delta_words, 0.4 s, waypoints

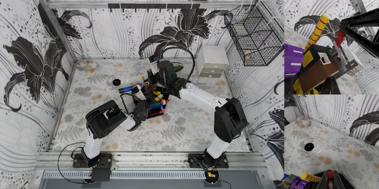R 38 677 556, -48 46 75, 84 1 54, 12. L 47 753 490, 32 -1 95, 67 -71 -23, 0. Camera 903, -1 86 52, 100 1 0

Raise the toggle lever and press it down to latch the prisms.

R right 4 up 6 near 12 tipaway 1 tipright 1 close 5 L right 0 tipaway 0
